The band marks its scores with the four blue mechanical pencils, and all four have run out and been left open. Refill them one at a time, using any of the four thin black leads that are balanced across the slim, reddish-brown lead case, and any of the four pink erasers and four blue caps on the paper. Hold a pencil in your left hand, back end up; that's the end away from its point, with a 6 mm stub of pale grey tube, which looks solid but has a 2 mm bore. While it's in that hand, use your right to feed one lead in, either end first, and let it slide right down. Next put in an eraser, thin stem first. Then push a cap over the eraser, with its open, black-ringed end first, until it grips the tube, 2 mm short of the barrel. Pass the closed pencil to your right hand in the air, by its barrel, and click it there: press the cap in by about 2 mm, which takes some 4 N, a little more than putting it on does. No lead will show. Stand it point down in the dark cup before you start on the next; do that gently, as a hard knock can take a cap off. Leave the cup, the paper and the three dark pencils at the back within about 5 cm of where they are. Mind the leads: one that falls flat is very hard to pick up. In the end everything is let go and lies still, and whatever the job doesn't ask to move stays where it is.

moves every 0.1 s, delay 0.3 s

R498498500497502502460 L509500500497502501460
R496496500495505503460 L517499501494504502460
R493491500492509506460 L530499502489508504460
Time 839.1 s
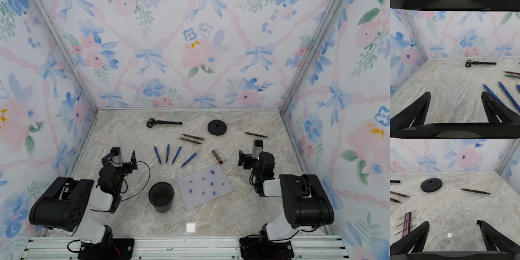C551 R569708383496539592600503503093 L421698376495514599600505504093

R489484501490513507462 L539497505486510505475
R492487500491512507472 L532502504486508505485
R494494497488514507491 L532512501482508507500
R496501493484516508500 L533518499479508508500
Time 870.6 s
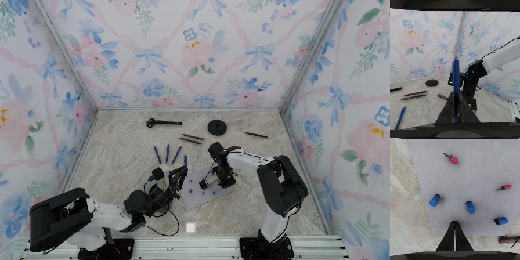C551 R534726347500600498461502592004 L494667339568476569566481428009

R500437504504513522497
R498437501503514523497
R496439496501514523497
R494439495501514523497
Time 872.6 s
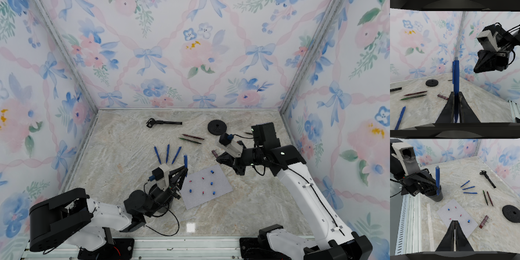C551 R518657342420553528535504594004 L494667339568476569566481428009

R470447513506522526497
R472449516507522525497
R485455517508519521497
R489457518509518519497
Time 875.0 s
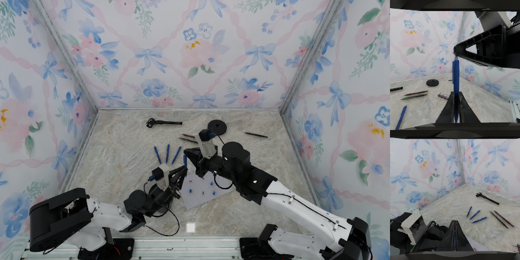C551 R493648344418522553557522579004 L494667339568476570567480428009

R504479500505502506497
R504485500503502504497
R503492501
R501498501
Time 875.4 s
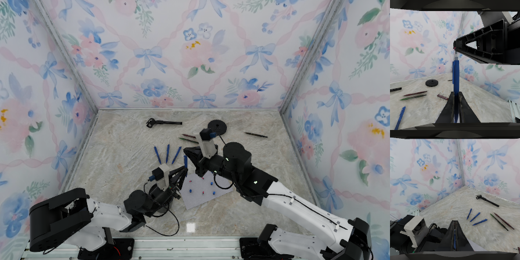C551 R493644344418516555557521579004 L494667339569476569566481427009

hold
hold
R500502500
R500504500 L500500502
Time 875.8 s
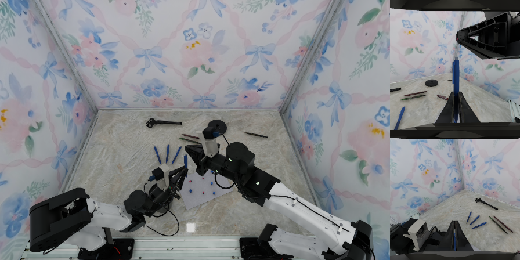C551 R494643344418514556558521579004 L494667339569476569566481427009

R500506500
R500508500499500498497
R500511500
R500513500498500497497
R500513500498500498497
R500511500
R500510500
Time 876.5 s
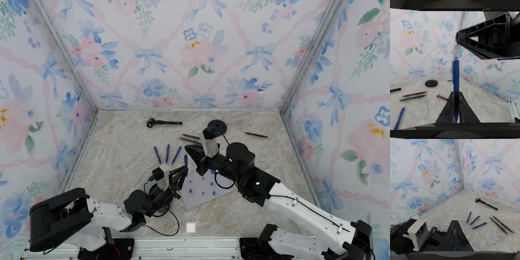C551 R494643344419514556558521579004 L494666339569476569566481427009

R500508500 L500502500
R500508500
R500508500
R500507500
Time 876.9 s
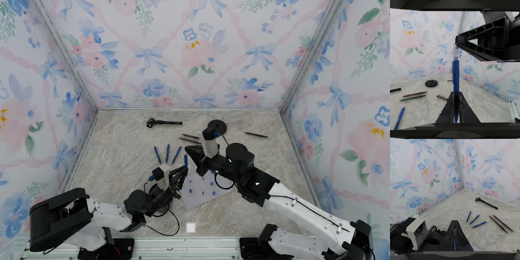C551 R494644344419515556558521579004 L494666339568476569566481427009

R500504500
hold
hold
hold
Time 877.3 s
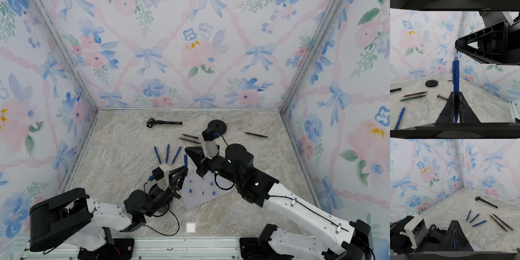C551 R494646344419516556558522578004 L494666339568476569566481428009

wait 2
R500501500500500499508 L500501500499500500508
R500502500
R500503500
R500504500
R500505500
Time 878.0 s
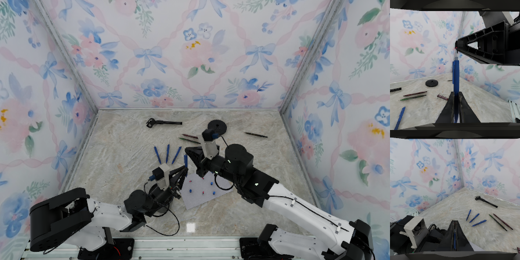C551 R494646344419516556558522578004 L494666339568476569566481428009

R500504500
R500505500499500499500
R500506500
R500505500
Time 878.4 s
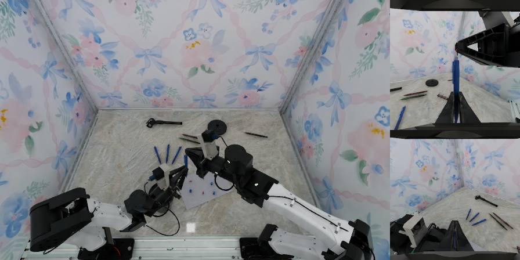C551 R494647344419517556559522578004 L494667339568477569566480428009

R500504500
L500498500
L500497500
L500497500
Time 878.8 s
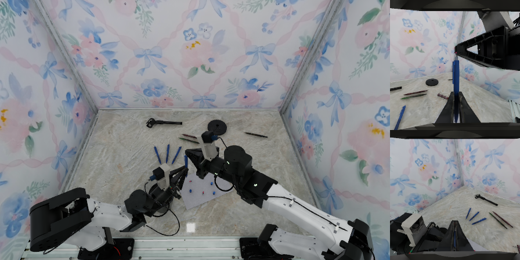C551 R494649344419518556559522578004 L494667339568477569566480428009

L500498500
L500498500
L500498500
L500498500
L500498500
L500498500
L500498500
L500498500
R500502500 L500498500
R500503499
R500503499
R500502499
hold
R500502499
L500499500501500500508
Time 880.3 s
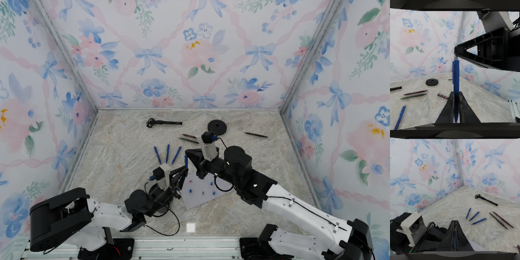C551 R494649344419518556559522578004 L494667339568477569566480428009

hold
hold
hold
R501500500500500499520
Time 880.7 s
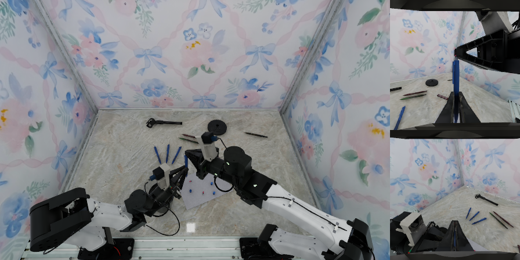C551 R494649344419518556559522578004 L494667339568477569566480428009

R500500500500500499520
R500501500499500499512
L501503500
L501504500
R500497500 L501504500
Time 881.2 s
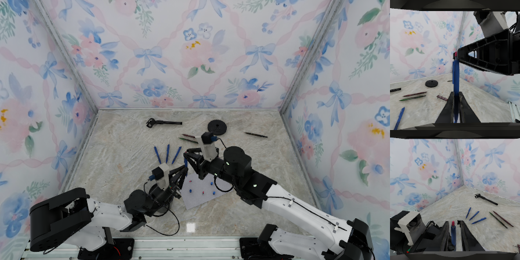C551 R494650344419519556559522578023 L494666339568475569566480428009

R500497500 L501504500
R500496500 L501504500
R504494497501499501500 L501504500
R508493495501498500500 L501504500
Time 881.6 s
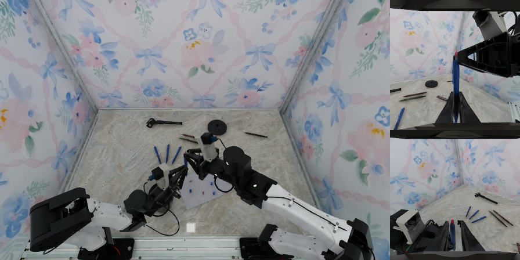C551 R494651344419520556559522578023 L494666339568475569566480428009

R519493489502496498500 L501504500
R527495484502495497500 L501503500
R535504483502493495500 L500503500
R537517482500491492500
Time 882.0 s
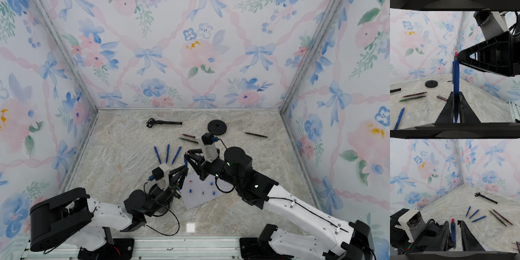C551 R495650342419520555558522578023 L494666339568475569566480427009

R533530483498490490500
R527542484497489489500
R523548485497487489500
R521548487498487490500
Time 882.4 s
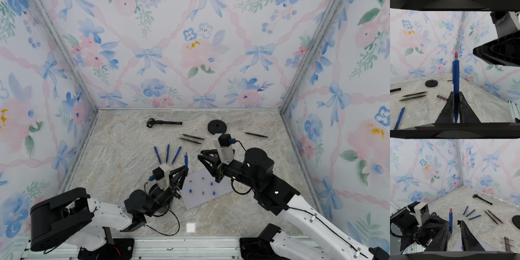C551 R509647339418519554557517581023 L494666339568476569566481427009

R518547488499487491500
R515547488500486492500
R513545489500486493500
R511546492500486494500
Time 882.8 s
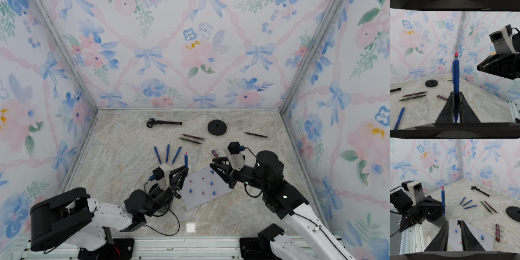C551 R519661337417529548553513584023 L494666339568476569566481427009

R508546493501486494500
R507545493501486494500
R505547494501487494500
R504547495502487495500
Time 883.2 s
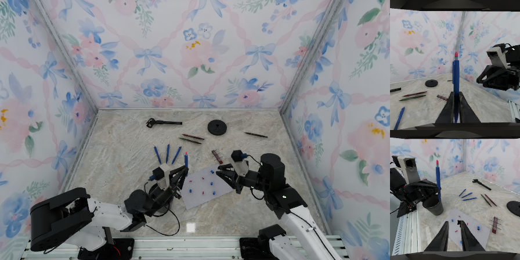C551 R523671337416533542547509588023 L494666339568476569566481427009

R503545495502488496500
R502543497503488496500
R500542499504489496500
R499539499505489496500
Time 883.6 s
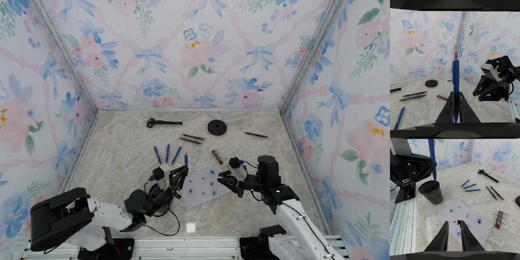C551 R525689337415542532539509592023 L494666339568476569566481427009

R498539498505490497500
R497535498505491498500
R496531498505491498500
R496525498505492499500
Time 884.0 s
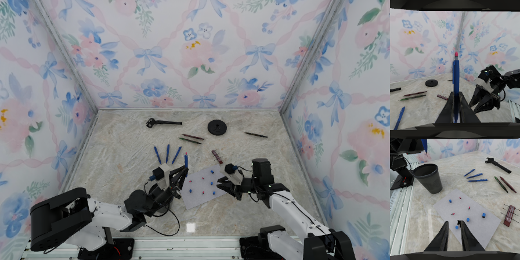C551 R526702337416548525533507594023 L494667339569476569566481427009

R497516498505494500500
R496515495503495500500
R495514494502495500500
R496515494500495499500
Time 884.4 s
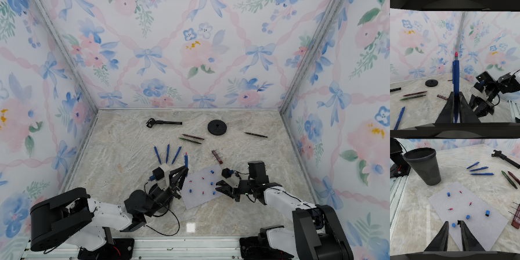C551 R525711339416550523528503596023 L494667339569476569566481427009

R497515494499496499500
R498514494499497499500
R498514493499497499500
R498514493499497499500
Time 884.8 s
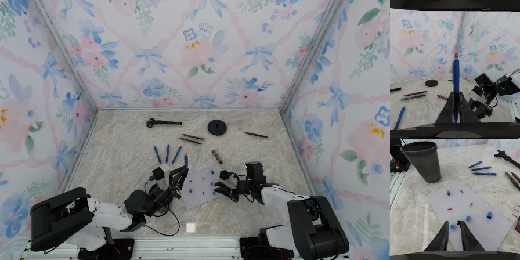C551 R524713339416550521525501597023 L494667339569476569566481427009

R499513492499497500500
R499511492
R500508491
R500506491
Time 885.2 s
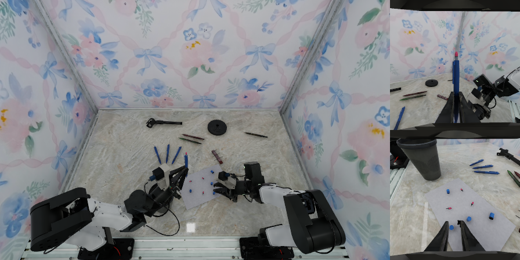C551 R523716339416551520523500597023 L494667339569476569566481427009

R500506491497498500500
R500507491497498500500
R500506491497499500500
R500505492497499500500
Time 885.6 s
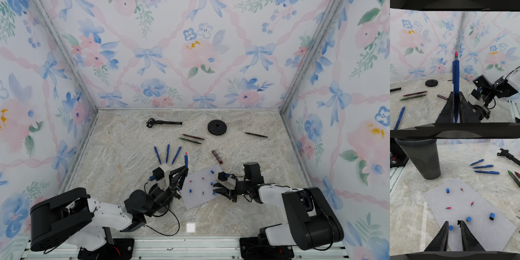C551 R523716339416551520523499597023 L494667339569476569566481427009

R499501496
hold
hold
hold
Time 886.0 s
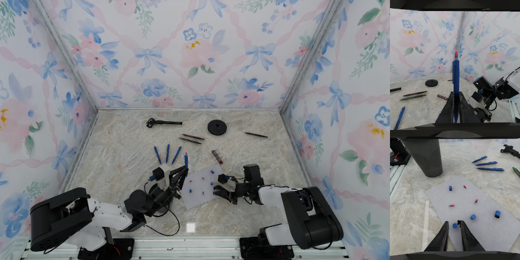C551 R524718337416552519522501598023 L494667339569476569566481427009

hold
R499498500
R499498501
R499498501
R500498502
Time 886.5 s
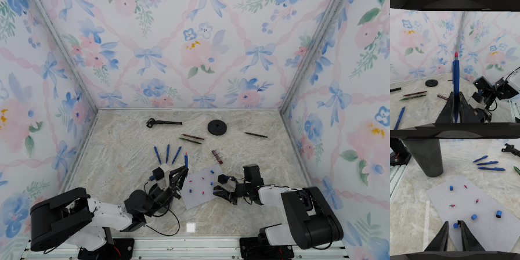C551 R523718337416552518522502598023 L494667339569476569566481427009

R500498502
R500499502
hold
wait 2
R500503501 L500500500500500500490
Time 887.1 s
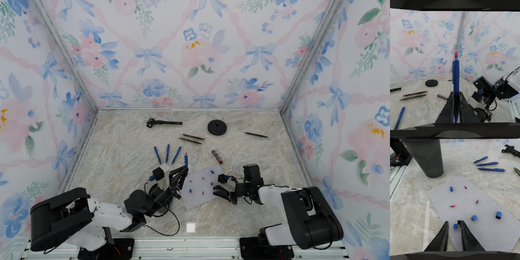C551 R523718337416551518521501598023 L494667339569476569566481427009

R500506501
R500509502 L500499500500500500492
R500510501 L500500500500500500492
R501507500 L500500500500500500492
R501507499
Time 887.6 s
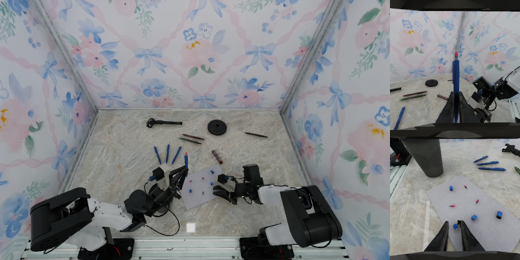C551 R523719337416552517521502598023 L494667339569476569566481427009

R501509498
R501512497
R502511497
R501507497
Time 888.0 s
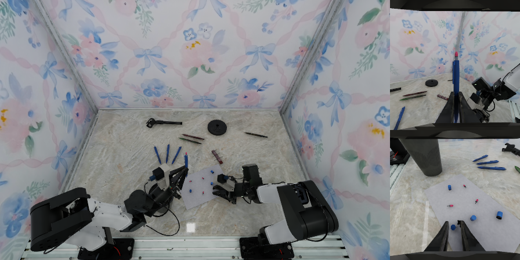C551 R523721338416551518521501598023 L494667339569476569566481427009

R501504498
R501503497
R502503496
R502504496
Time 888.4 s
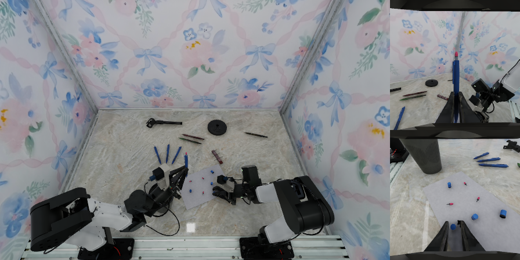C551 R523722338416551518521501598023 L494667339569476569566481427009

R502503496
R501502498
hold
hold
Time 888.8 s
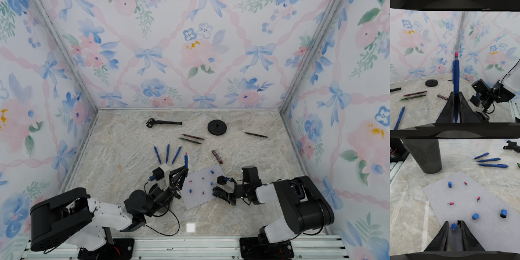C551 R523723337416551518521501598023 L494667339569476569566481427009

hold
R500500500500500500476
R500500500500500500476
R500500500500500500492
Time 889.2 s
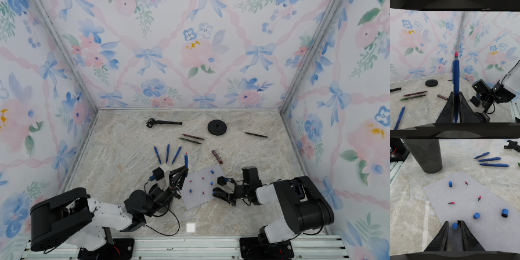C551 R523723337416551518521501598023 L494667339569476569566481427009

R500500500500500500492
R500501500500500500492
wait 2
R500493500
R500486500
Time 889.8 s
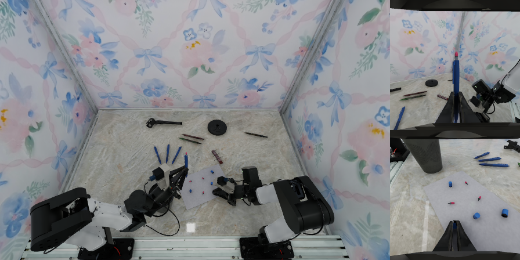C551 R523723337416551518521501598008 L494667339569476569566481427009

R503471500498502500492
R506458502498504500492
R508444503495506500492
R509438500491508499492
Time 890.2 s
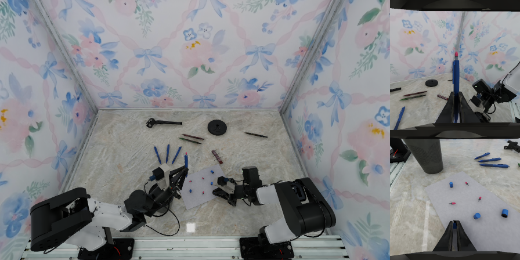C551 R523718337416551519521500598008 L494667339569476569566481427009

R507437496487509498492
R505438493485510498492
R503441493483511497492
R501442494483512497492
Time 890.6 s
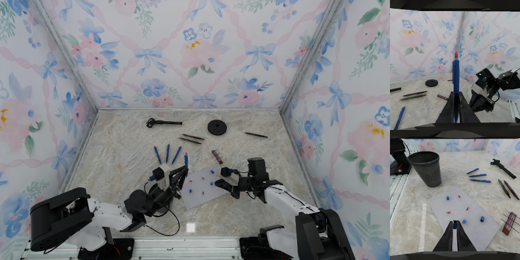C551 R524698340416548524526497597008 L494667339569476569566481427009

R496441495484513496492
R493440495486513496492
R489440498487513496492
R487440501488514497492
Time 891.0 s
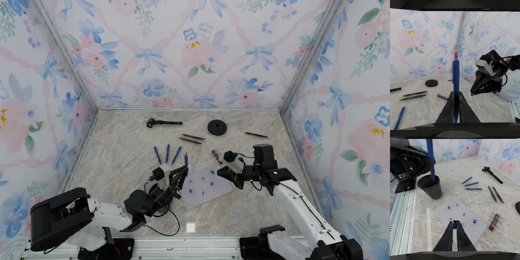C551 R523677341418551526534506594008 L494667339569476569566481427009

R480445505488515497492
R476448507488516496492
R472456509489516496492
R471463512491517497492
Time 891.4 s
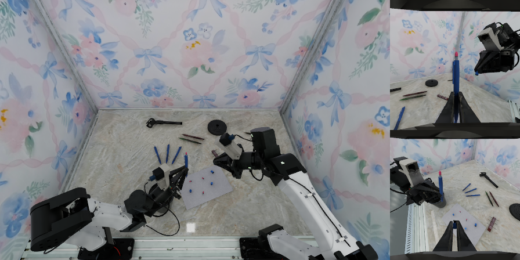C551 R516655341420553528540512591008 L494667339569476569566481427009

R473477513492516497492
R477486513494515497492
R486491512496513498492
R489492511498511499492
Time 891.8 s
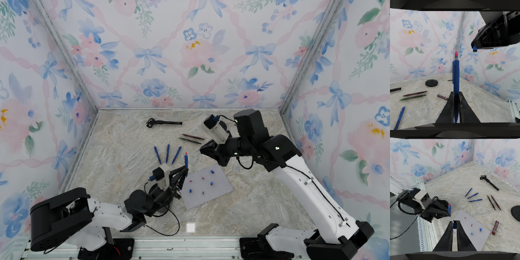C551 R503642342423557529547519586009 L494667339569476569566481427009

R491491509500510500492
R490490508501508500492
R492493506502506501492
R494493505503505501492
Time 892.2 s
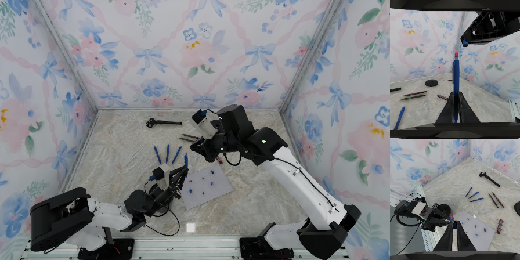C551 R497643345428562531554522581009 L494667339569476569566481427009

R495494504504505502492
R495494504504504502492
R496496504504504502492
R497495503504504502492
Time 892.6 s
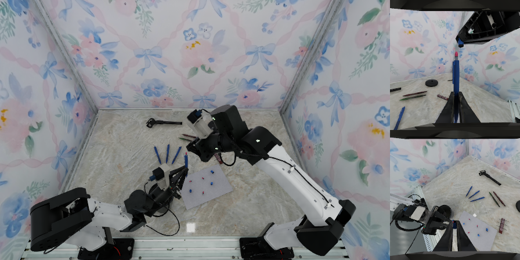C551 R495643345429563531555523580009 L494667339569476569566481427009

R497495502504504502492
R498493502504503502492
R499490503505503502492
R500490503504503502492
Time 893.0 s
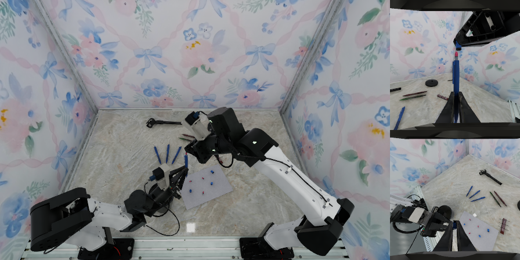C551 R493646344429564531556523580009 L494667339569476569566481427009

R500490502504503502492
R501490503504503502492
R501490503504503502492
R501490502504503502492
R501491501503502502492
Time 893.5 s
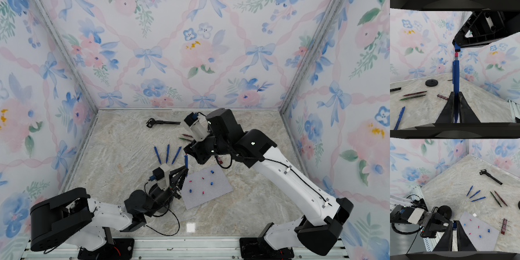C551 R493646344430563532556522579009 L494667339569476569566481427009

R501493500502501502492
R501496501
hold
hold
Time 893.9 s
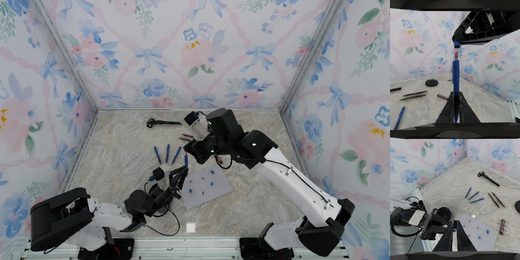C551 R493643345429561536558521579009 L494667339569476569566481427009

hold
R500503501
R500504501
R500505500
R500506500499500499492
R501505500
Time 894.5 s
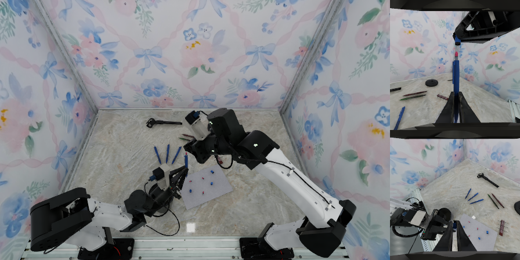C551 R493644345429561536558521579009 L494667339569476569566481427009

R501505500499500499492
R501506500
R501507499498500498492
R501508498
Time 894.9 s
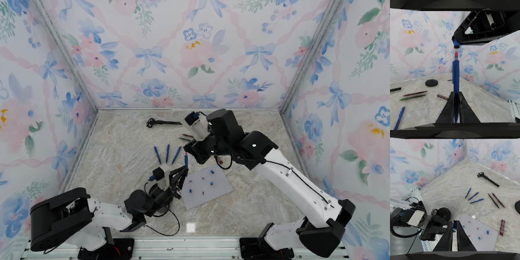C551 R493645345429561536558521579009 L494667339569476569566481427009

R501510498
R501511497
R500510496
R500509495
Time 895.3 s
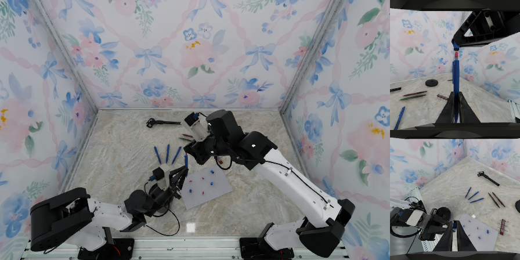C551 R493646345430562535558521578009 L494667339569476569566481427009

R500510495500500500492
R500510496
R500510496
R499510496497499497492
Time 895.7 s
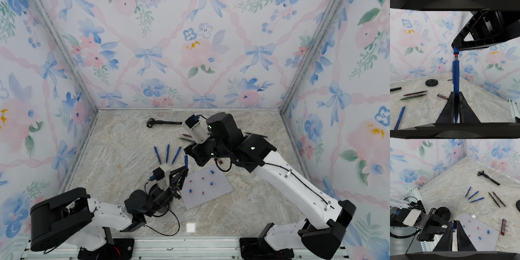C551 R493647345429561537558521578009 L494667339569477569566481427009

R500510496497499497492
R500510496497499497492
R500510496497499497492
R500510496497499497492
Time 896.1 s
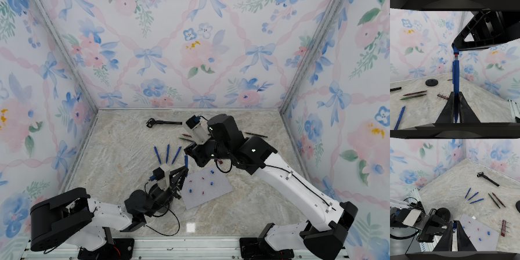C551 R493647345429560537559521578009 L494667339569477569566481428009

R500509497497499497492
R500505499
R500503500
R500503499
R500502499
